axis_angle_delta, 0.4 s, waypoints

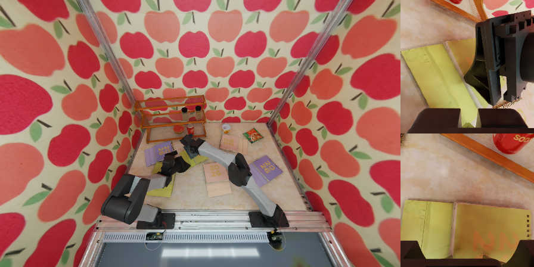R 392 97 25, 51 12 -85, 51 -84 19, 44. L 302 139 27, 68 -53 -50, -15 -77 62, 0. Camera -58 62 799, 65 0 -76, -1 -100 -1

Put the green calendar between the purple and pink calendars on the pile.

right position: 1.1 -2.8 5.3; rotation: -0.79 -0.61 -0.07 13.7; gripper: 4.4
left position: 0.9 -0.9 -1.0; rotation: 0.03 -0.68 0.73 1.1
